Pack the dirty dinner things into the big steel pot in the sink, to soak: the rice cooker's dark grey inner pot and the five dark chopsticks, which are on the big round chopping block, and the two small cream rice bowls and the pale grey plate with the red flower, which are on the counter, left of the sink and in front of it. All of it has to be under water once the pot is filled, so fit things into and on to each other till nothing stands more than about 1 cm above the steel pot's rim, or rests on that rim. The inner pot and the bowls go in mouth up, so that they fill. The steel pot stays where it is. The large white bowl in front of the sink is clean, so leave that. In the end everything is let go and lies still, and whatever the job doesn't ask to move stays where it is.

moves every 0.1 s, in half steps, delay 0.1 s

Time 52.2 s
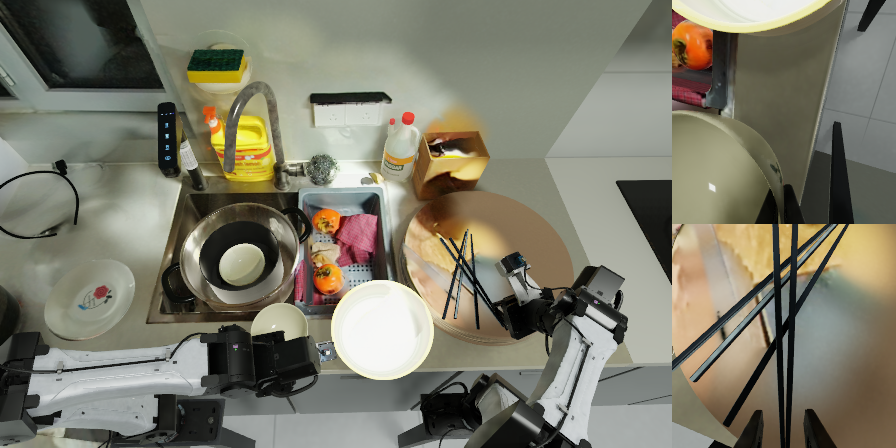C557 R586687324479584550592500539028 L476693300515593533520530407006

L505482505503500494496
L501488504
L497494504
L497496504
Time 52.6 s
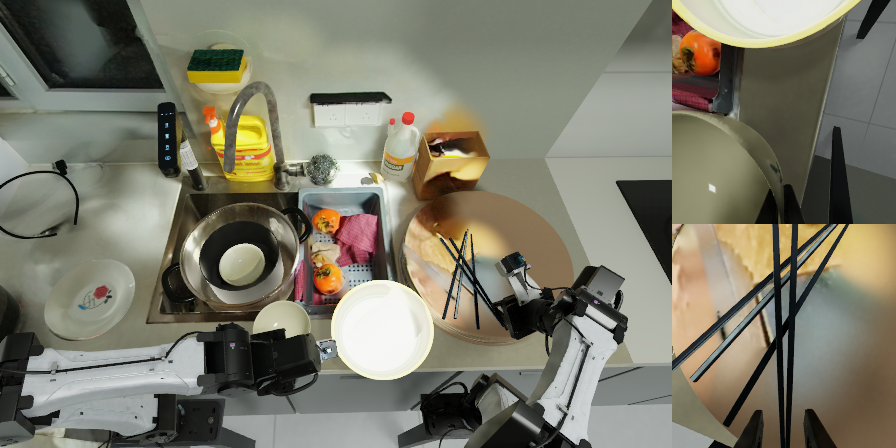C557 R586687324479584550592500539028 L477691300518592534521530407006

L497496504
L497496504
L497496504
L500496502
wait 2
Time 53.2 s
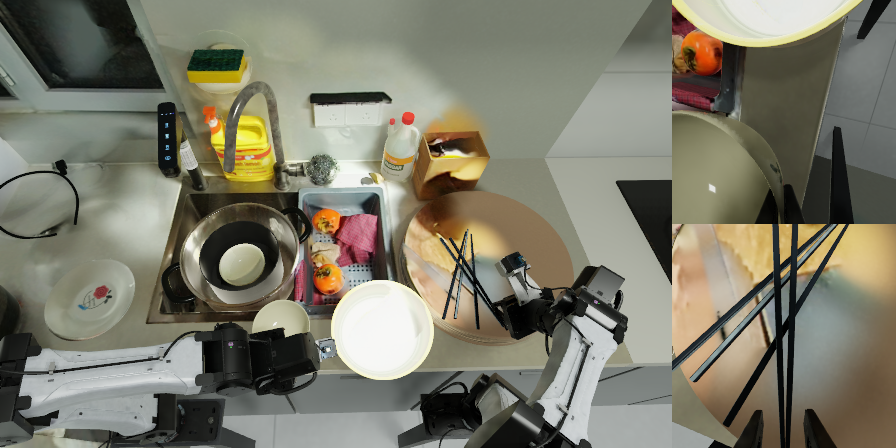C557 R586687324479584550592500539028 L477691300518592534521530407006

hold
L489490521500498500496
L476480541496498499496
L458464573490496497496
L446456590485498494496
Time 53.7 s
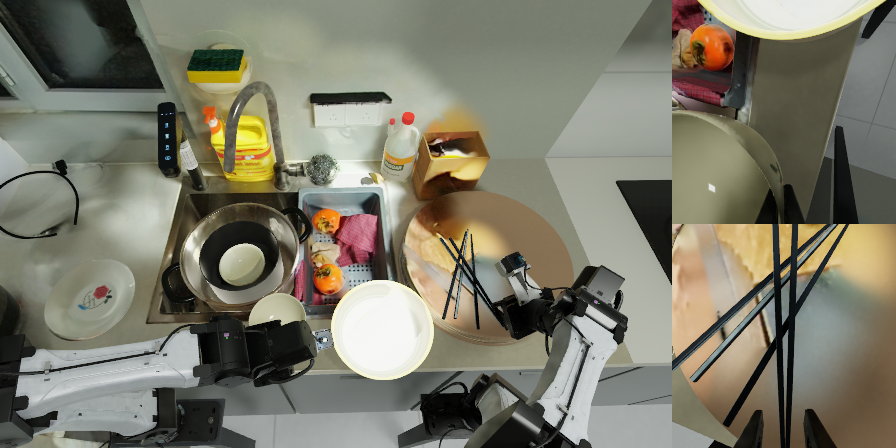C557 R586687324479584550592500539028 L474689305516592535525530408006

L438462603481502493496
L436474607476506495496
L438494607474512495496
L444512608473514492496
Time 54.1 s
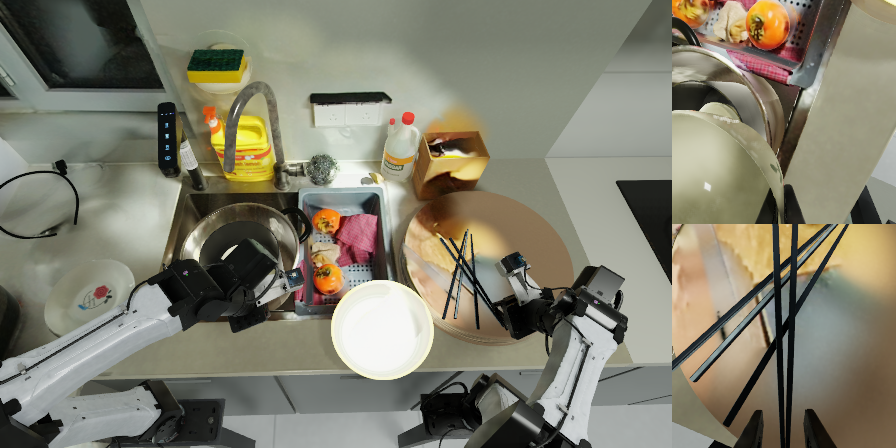C557 R586687324479584550592500539028 L461681327515594532537524410006

L448522606471516490496
L451520611472516486496
L459530610476514483496
L462546604478512481496
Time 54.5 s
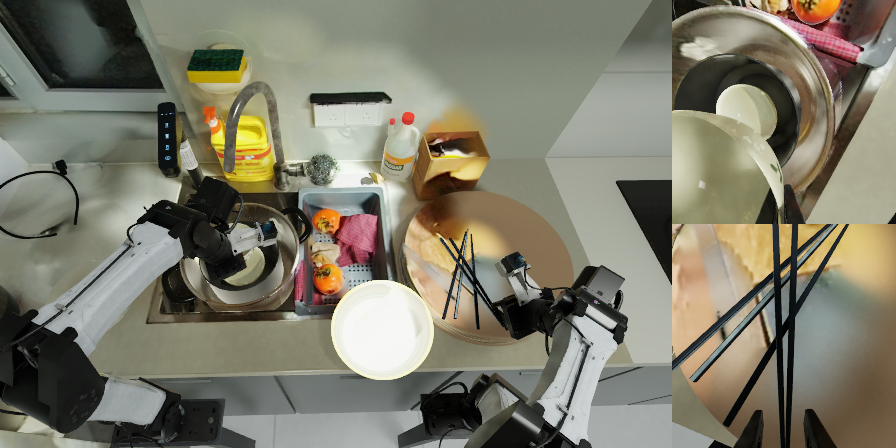C557 R586687324479584550592500539028 L446683348515597520541513410006

L484580560482512484496
L505604525486512486496
L522616499492512487496
L531622492496510485496
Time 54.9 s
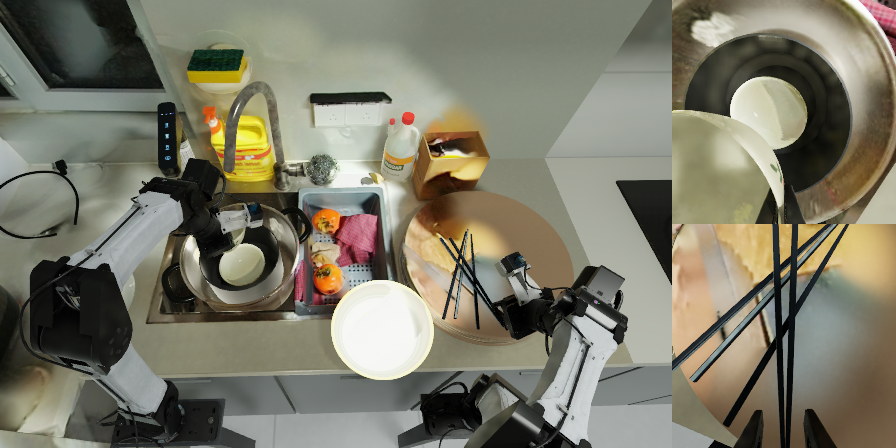C557 R586687324479584550592500539028 L439694359516598513541505409006

L529624498498508486496
L530622504500506486496
L529610506502506486496
L529600506504506486496
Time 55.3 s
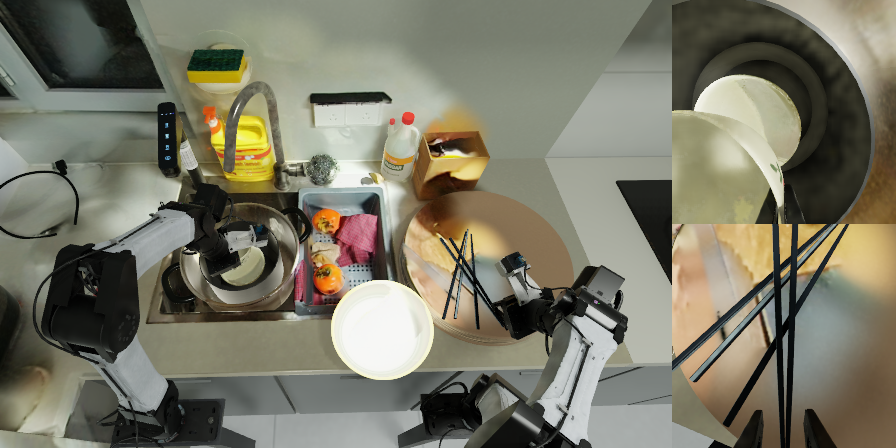C557 R586687324479584550592500539028 L439711358517598510539502408006

L528582504504506488496
L528570502502504488496
L526562499500504488496
L525560493500504488496
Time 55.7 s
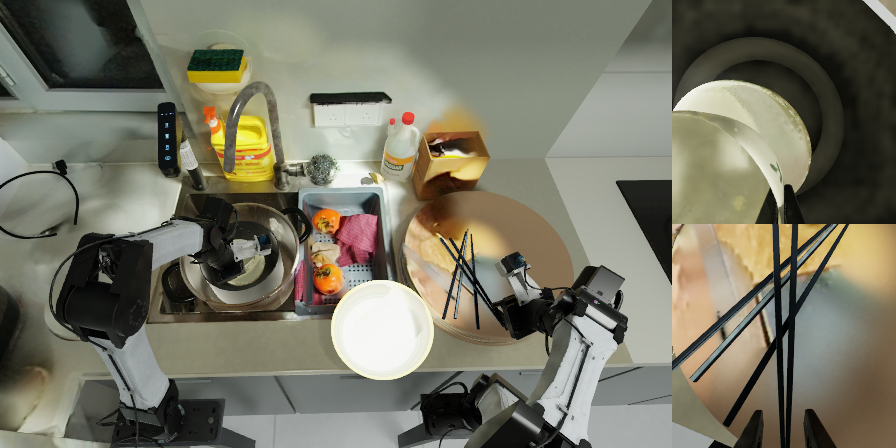C557 R586687324479584550592500539028 L439722359518598512539504408006

L524548487497504490496
L522538485495504489496
L522526485495504489520
L520524484493504489520
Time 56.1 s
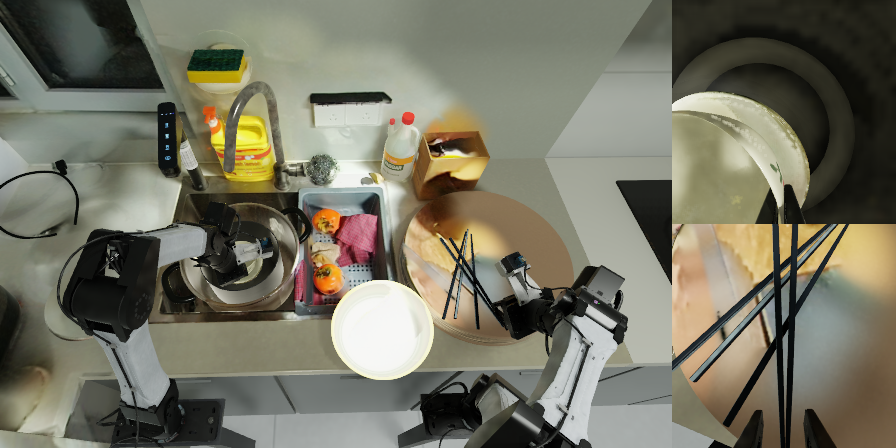C557 R586687324479584550592500539028 L440726360518597514539506408007

L521524481493504491515
L519526476491504491500
L520526474489504491500
L520526474489504491500
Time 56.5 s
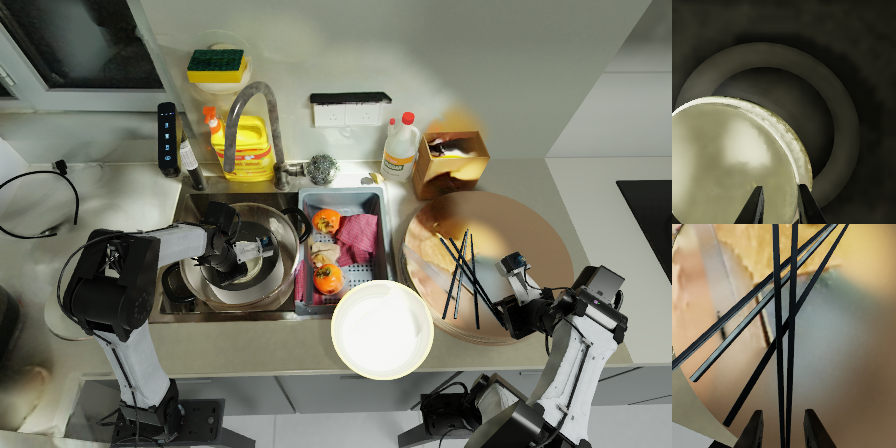C557 R586687324479584550592500539028 L440726361519597516539507408024

L520526474489504491500
L520526474489504491500
L520526474489504491500
L516524474489504492500
L511518477491502495500
L506510485494502497500
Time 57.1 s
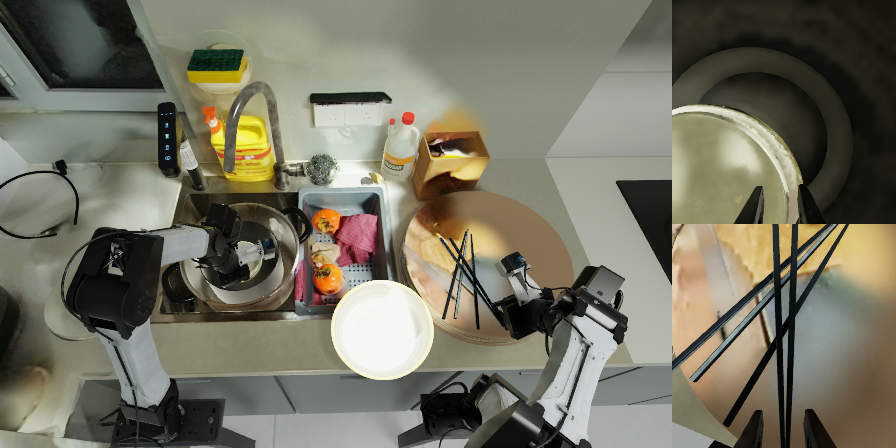C557 R586687324479584550592500539028 L442728360522597513538504407024

L504506488
L503506490
L501506490
L501506490
L501506490
L501506490
L501506490
L501506490
L501504490
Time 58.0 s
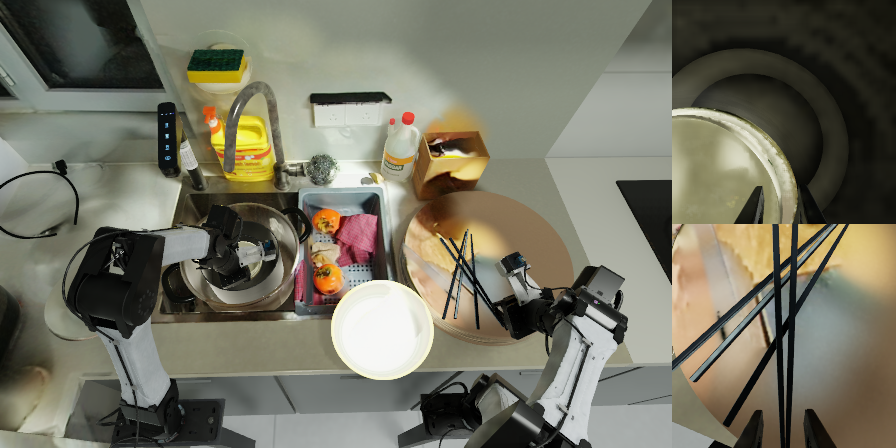C557 R586687324479584550592500539028 L442728359522597512537503407024

L501504494
L501502496
L499502496
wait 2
L498476498
L498452500
L498418502
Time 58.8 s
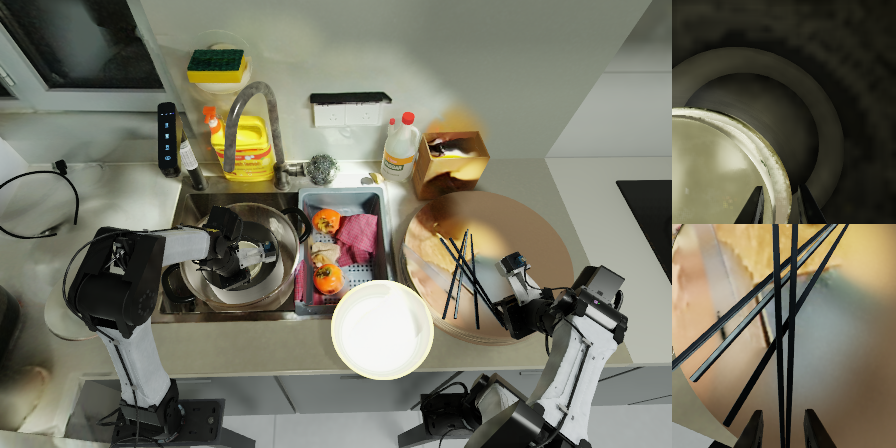C557 R586687324479584550592500539028 L442729358523597510537501407024

L498380512
L500358514
L497356508
L481360489503490504500
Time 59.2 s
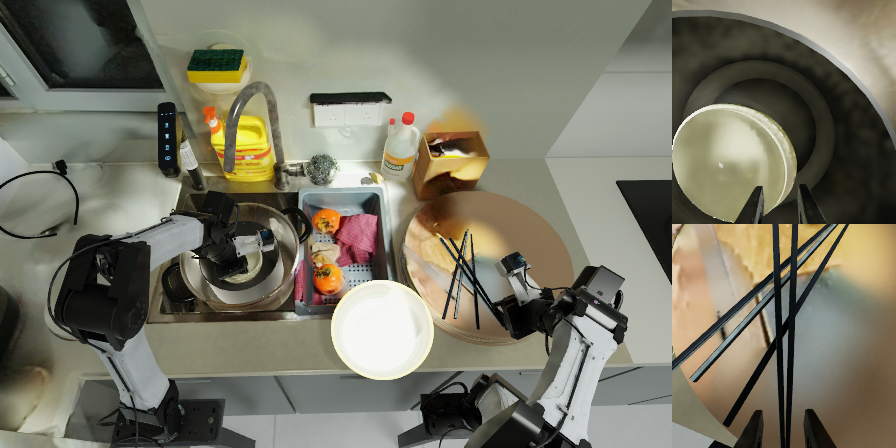C557 R586687324479584550592500539028 L443715360523597512537503407024

L467364474503484510500
L437392455511466522500
L412418448522450533500
L391452437527438542500
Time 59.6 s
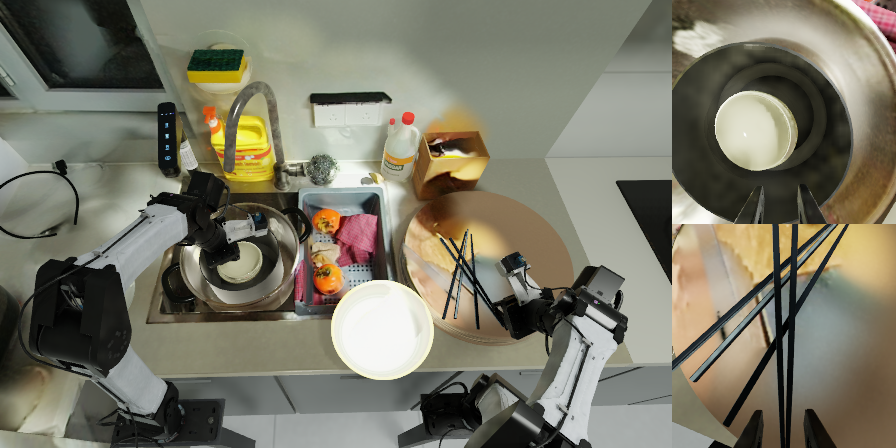C557 R586687324479584550592500539028 L440697358519597518542509410024

L383474438530432546500
L381480452536430547500
L382476462542430548500
L380476462546428546500
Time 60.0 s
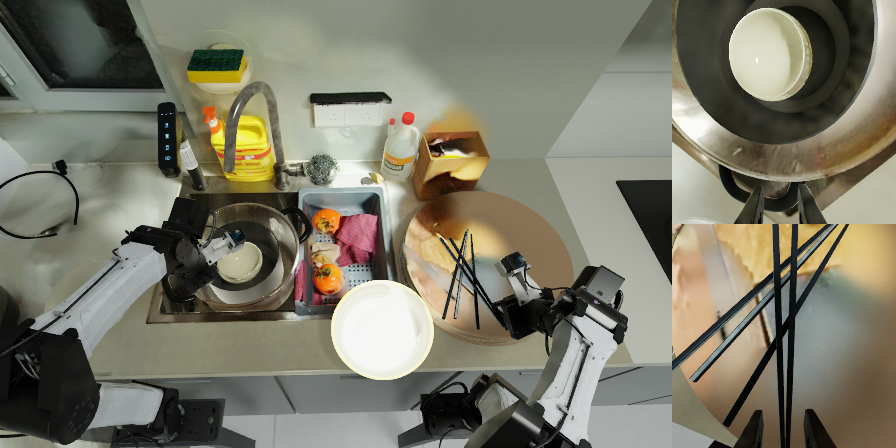C557 R586687324479584550592500539028 L425695345492595529560527425024

L378478460550428549500
L376492449550428549505
L373502441552428549505
L374514443551434545505
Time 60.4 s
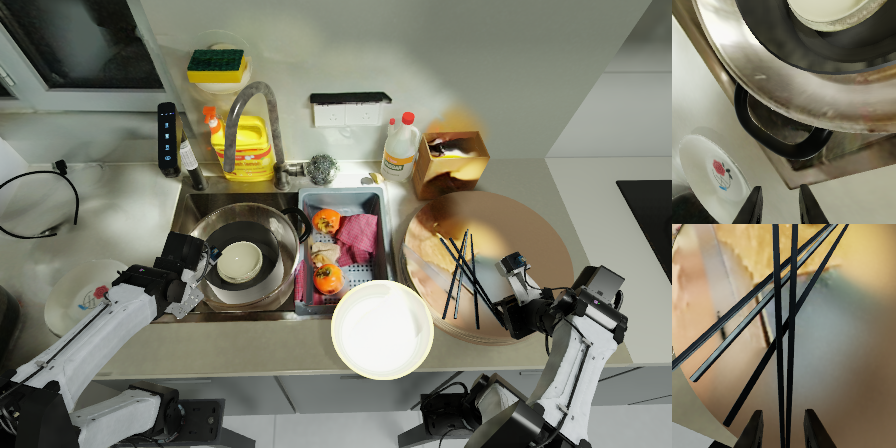C557 R586687324479584550592500539028 L409698334463585536570552450027

L380518448549440543500
L397510483542454532500
L416502513537468523500
L447482533534482517500
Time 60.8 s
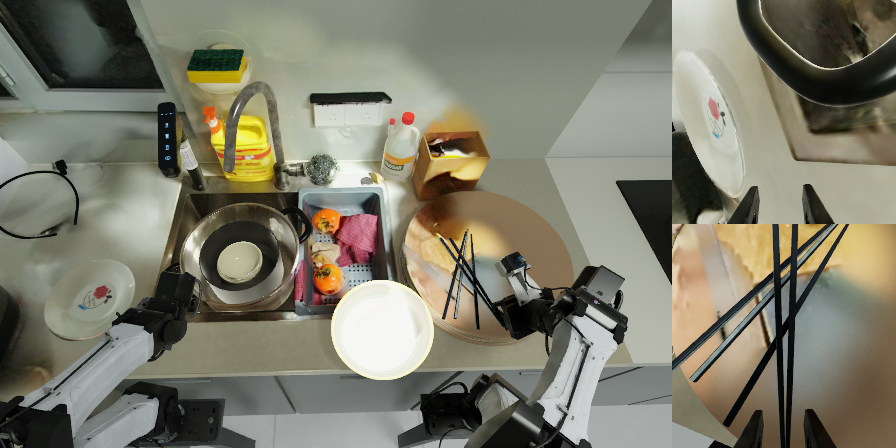C557 R586687324479584550592500539028 L394708322441573533569568473030

L469474536526490514500
L482468528521494511500
L484470518517494510500
L484472512513494510500
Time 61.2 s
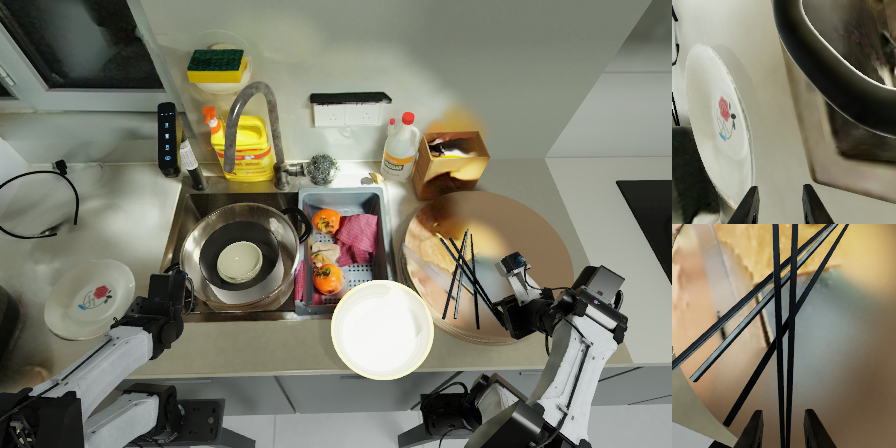C557 R586687324479584550592500539028 L391708325438570536568571481030

L485474510513492510500
L483474508511492509500
L483474508511492509500
L483476506511492509500
L485476508511492509500
L485476506511492509500
L483476506511492509500
L483476506511492509500
L483476506511492509500
L485476506511492509500
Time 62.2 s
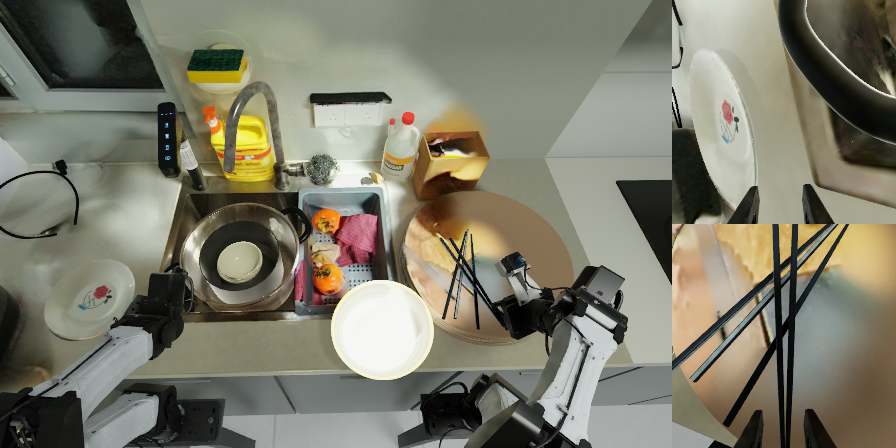C557 R586687324479584550592500539028 L391708326438569537568571481030

L483476506511492509500
L483476504511492509500
L483476504511492508500
L485478504509492507500
L485476504509492509500
L485478504509492509500
L485478504509492507500
L483478504509492507500
L483478504509492507500
L485478504509492509500
L485478504511492508500
L485478504511492508500
L485478504511492508500
L485478504511492508500
L485478504509492507500
L485478504509492507500
L485478504511492508500
L485478504511492508500
L485478504509492507500
L485478504509492507500
L485478504511492508500
L485478504511492508500
L485478504511492508500
L485478504509492507500
L485478504511492508500
L487478504509492507500
L487480504509494507500
L487480504509494507500
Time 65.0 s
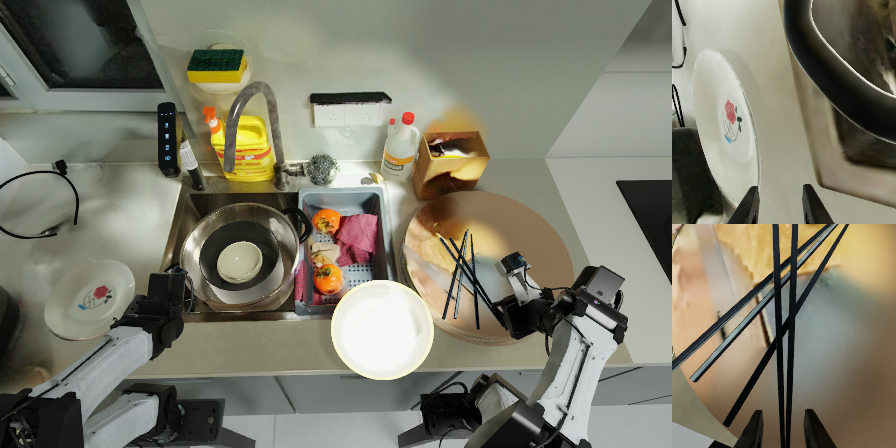C557 R586687324479584550592500539028 L390707326437568538567572482030

L489482505509494505500
L489482505509494505500
L489482505507494505500
L489482505507494505500
L470488512507494505500
L453492518507494505500
L444504527507494505500
L449514534507500505500
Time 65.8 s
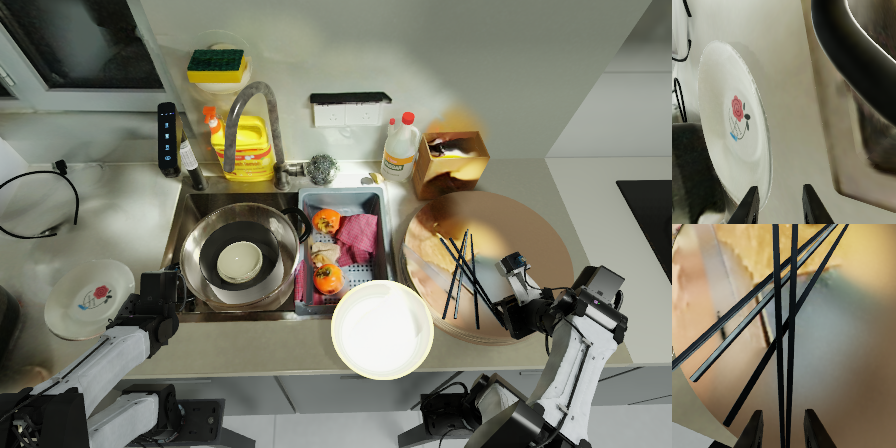C557 R586687324479584550592500539028 L386707326435567535567573485030

L459516539508504503494
L462512543512506504494
L474496541514506504500
L486488532514504504500
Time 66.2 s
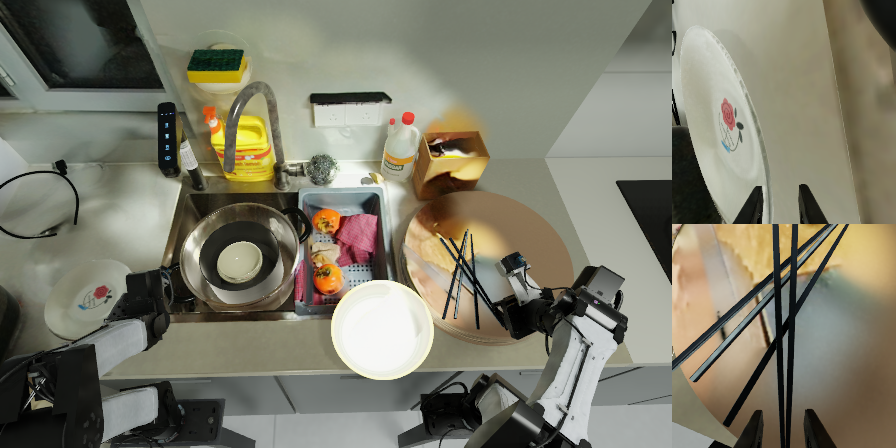C557 R586687324479584550592500539028 L379713328435568533567572483025

L493484523512504504476
L494488513510500503476
L495492507508500501491
L499500504504500497494
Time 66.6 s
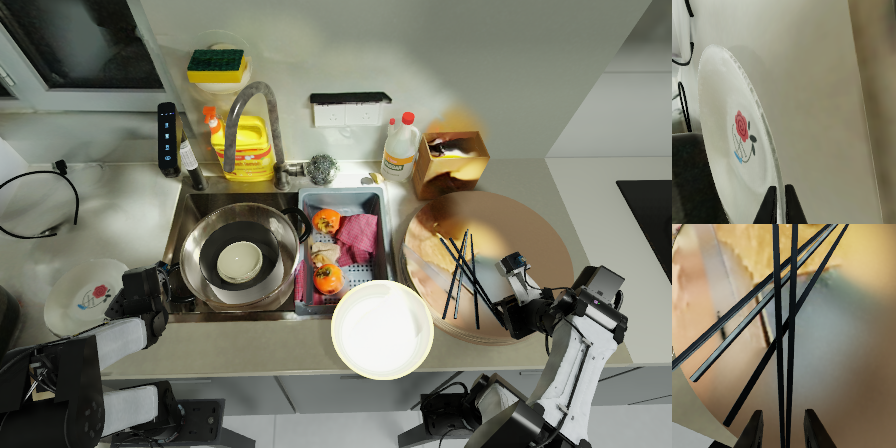C557 R586687324479584550592500539028 L378711331433564537564575485007

L502500502504500497494
L502500502504500497494
L502482502504498499494
L502462502506498501494
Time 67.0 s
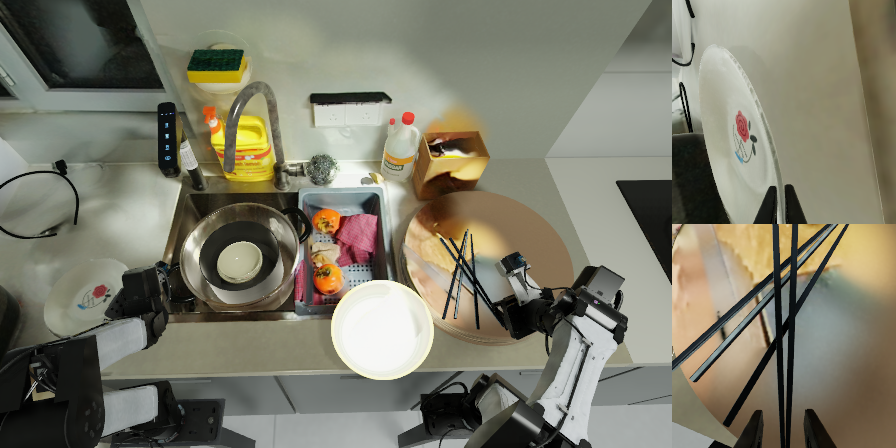C557 R586687324479584550592500539028 L378711331433564537564576485007

L502436502505498505494
L502420502505498507495
L499408504505498511495
L493394509510496515495
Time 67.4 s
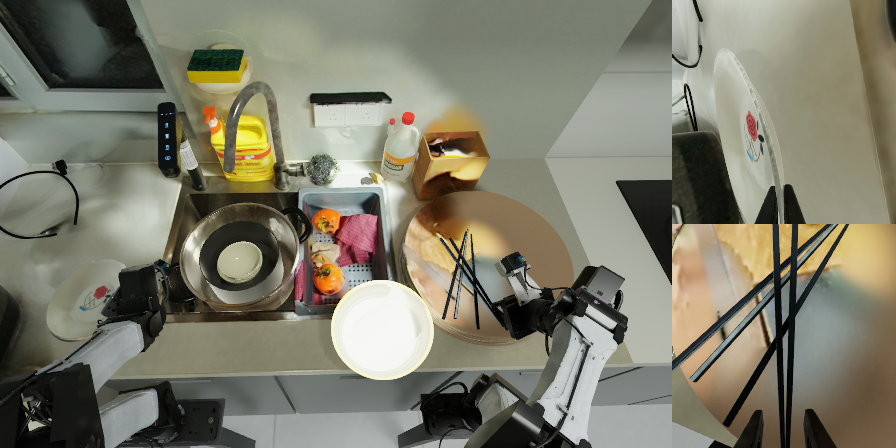C557 R586687324479584550592500539028 L379706330434565538564575482006

L486392512514492518496
L482392516517490520496
L478410515517490520496
L476424513518488518496
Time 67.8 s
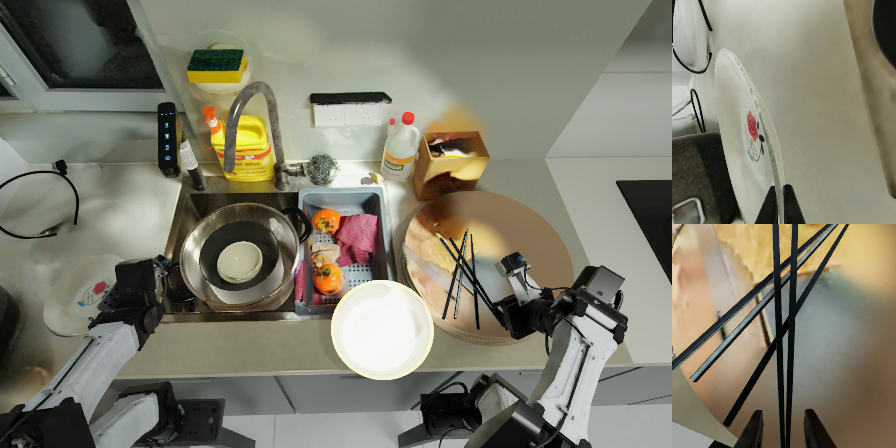C557 R586687324479584550592500539028 L381699330435566538563574479006

L474432513518488518496
L474430517520486519496
L473426523524488519496
L473426525524488519496
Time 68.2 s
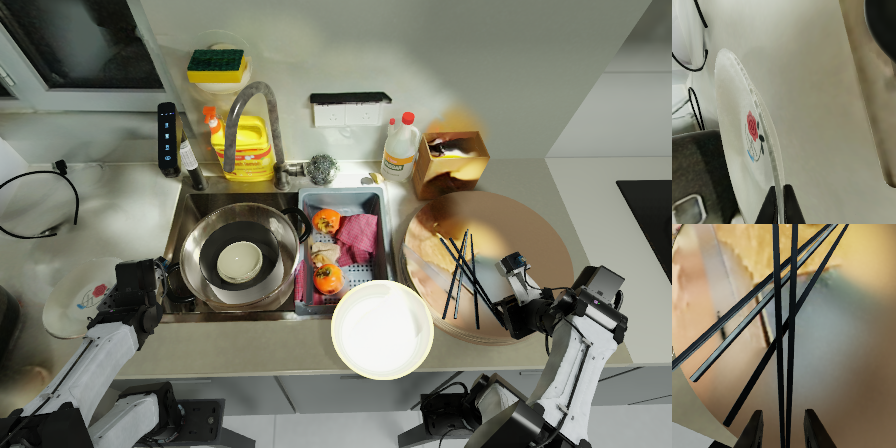C557 R586687324479584550592500539028 L382699328436567536564573476006

L473424525526488520496
L473424525526488520496
L473424525526488520496
L473424525526488520496
L473424525526488520496
L473424525526488520496
L473430523524488519496
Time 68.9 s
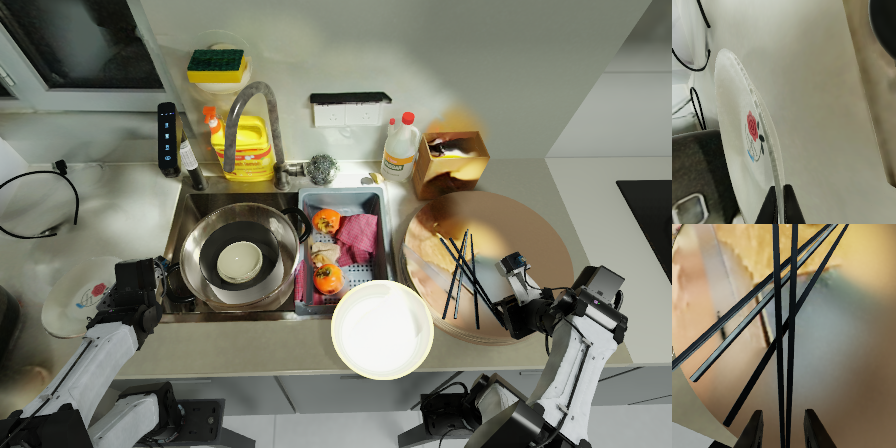C557 R586687324479584550592500539028 L381697329435566537563575478006

L478450515518490514496
L485472506511492511496
L490486501505494507496
L490488501503494506496
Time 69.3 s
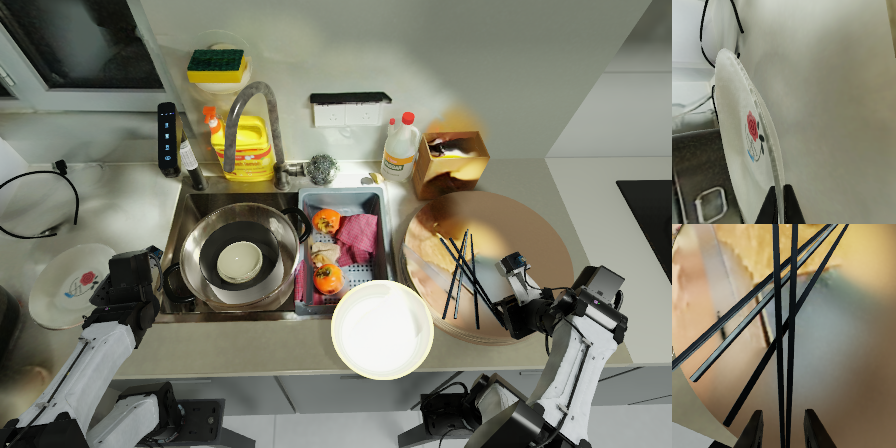C557 R586687324479584550592500539028 L379691331431560540560579486006

L492490501503494506496
L492490501503494506496
L492490501503496506496
L492490501503496504496
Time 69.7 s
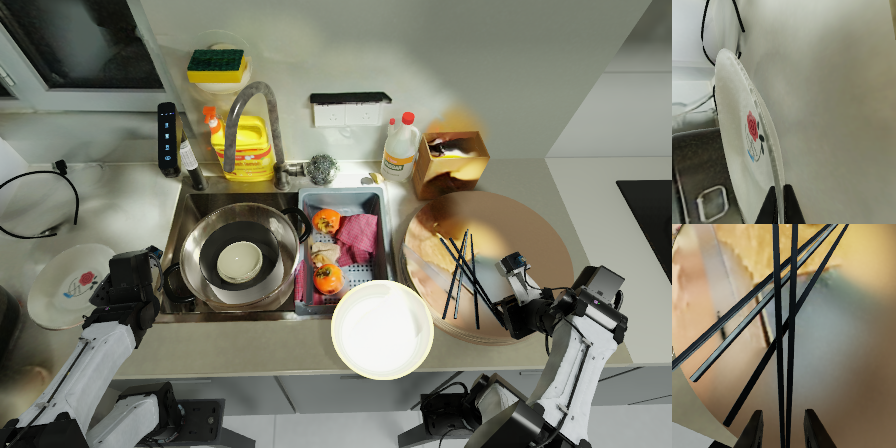C557 R586687324479584550592500539028 L379691331430560540559579486006

L492490501503496504496
L515492508503504504496
L541492513503512504496
L582496523501526506496
L610500524499534506496
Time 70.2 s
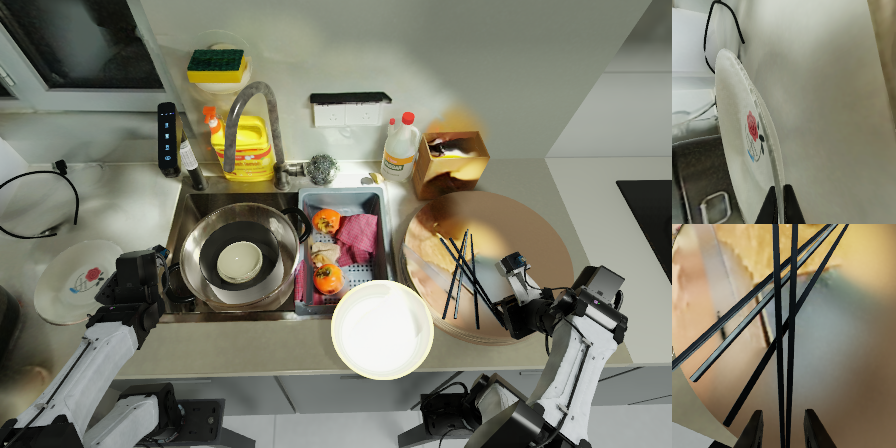C557 R586687324479584550592500539028 L384690334433559545557580482006

L628504525497540506496
L634506524497540506496
L634506526497538508496
L634506526497538508496
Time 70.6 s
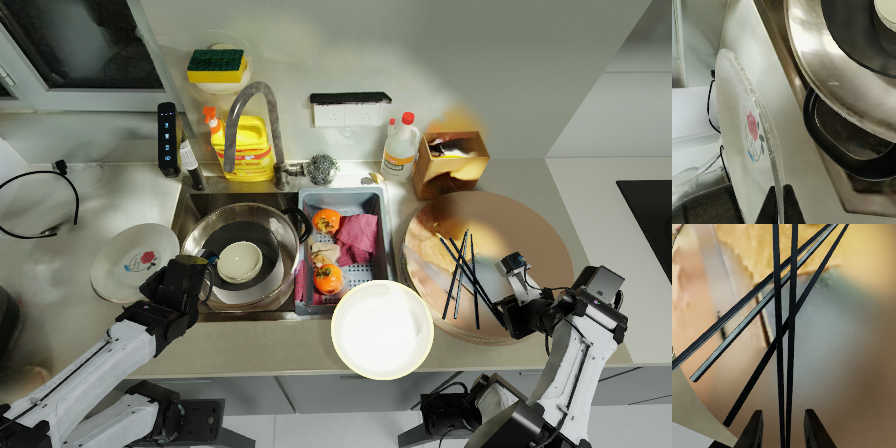C557 R586687324479584550592500539028 L409691340449559563549580464006

L632506527499538508496
L631504529501540508496
L629510535503540508496
L632514539503542506496
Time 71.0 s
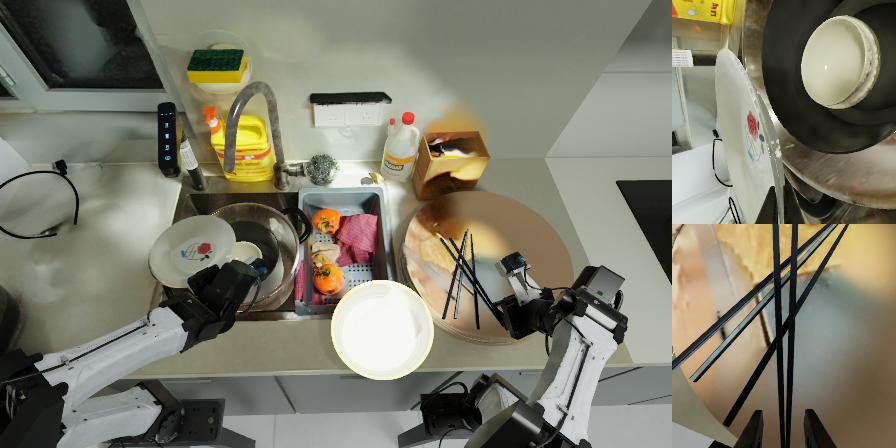C557 R586687324479584550592500539028 L434693344468561573535579450006

L595538533503530504496
L561558524504520503496
L524568513504508501496
L505572505
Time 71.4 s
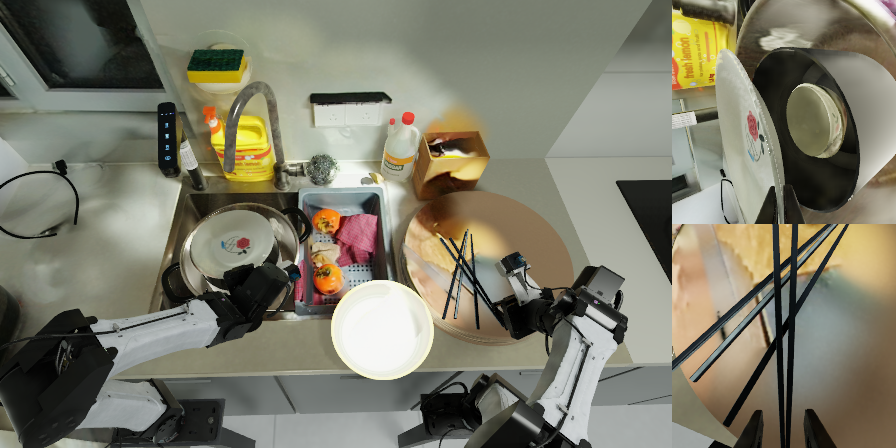C557 R586687324479584550592500539028 L450699349479560578525580445006

L496558497
L496540497
L498526498
L497524496
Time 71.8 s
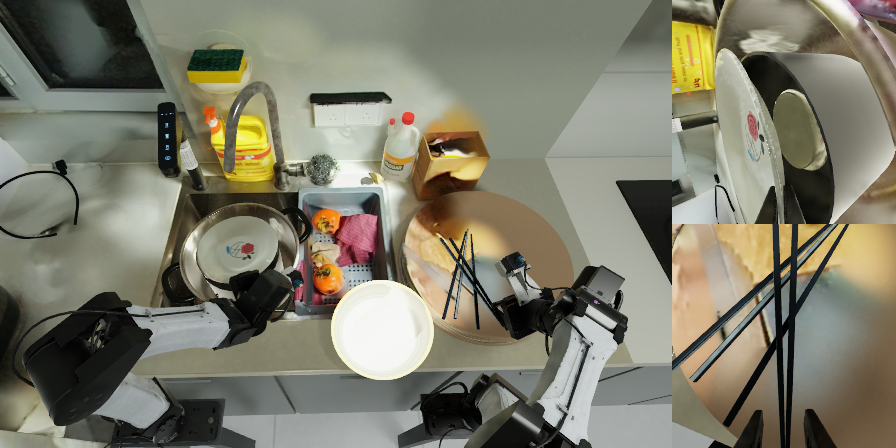C557 R586687324479584550592500539028 L450706350480559578525580446006

L491528493
L487532488497500506496
L485532488495500505496
L485532488495500505496
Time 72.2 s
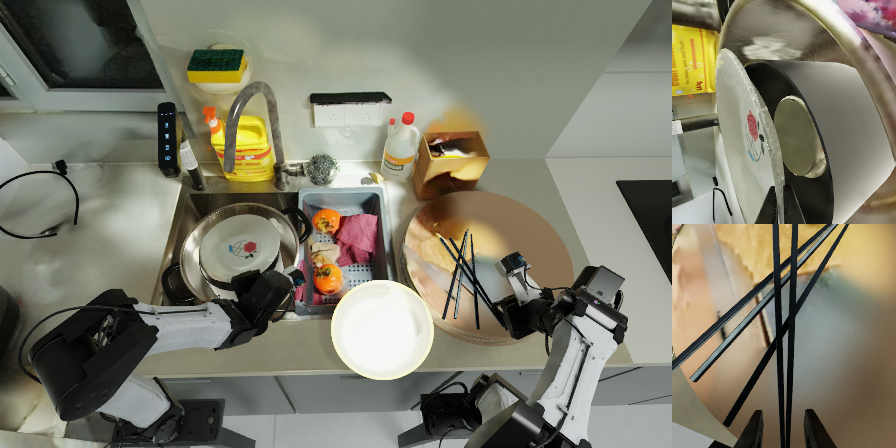C557 R586687324479584550592500539028 L451706351481558579526581447006

L487532488497500506496
L485534488495500505496
L485532488495500505496
L485526488495500505496
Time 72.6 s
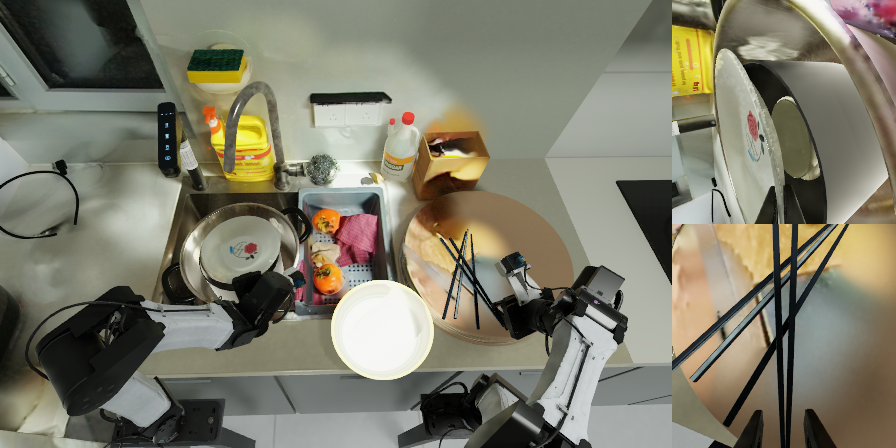C557 R586687324479584550592500539028 L451708351481558579526581447006

L485522488497500506496
L485522488495498505496
L485524488495498505496
L484524486495498505496
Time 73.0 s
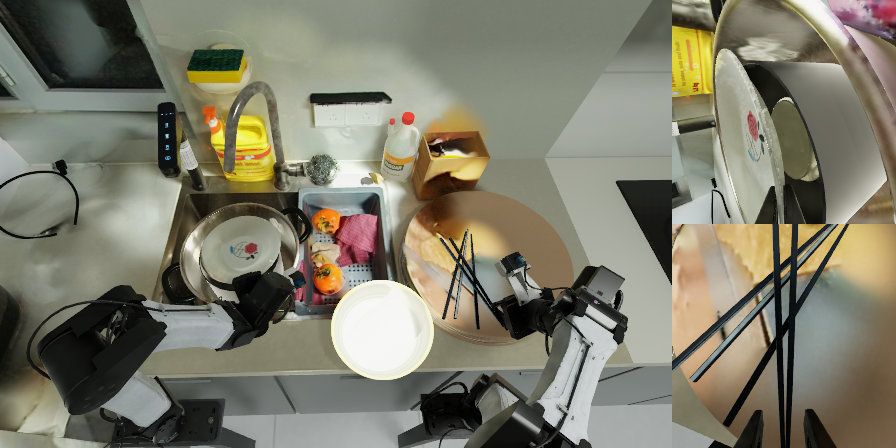C557 R586687324479584550592500539028 L452708351481558579526581447006

L485524488495498507496
L485522488495498505496
L485522488495498505496
L485520488495498505496
L485520488495498505496
L485520488495498505496
L485520488495498505496
L485520488495498505496
L485520488497500506496
L487516488
